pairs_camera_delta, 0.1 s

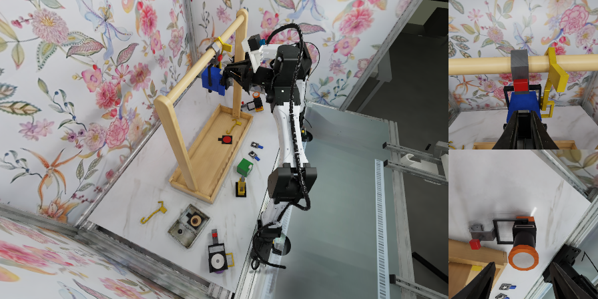R 179 -338 1113, 26 50 83, 96 -23 -17, 69. L 18 -267 635, -91 -34 24, 41 -74 53, 17. Camera 883, -1 -56 -83

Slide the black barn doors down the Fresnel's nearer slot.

R: position x=+0 y=+0 z=+0 grip=-1 | L: position x=-1 y=+6 z=-4 rotation rx=+1.8 ry=+0.3 rz=+0.4 grip=-7
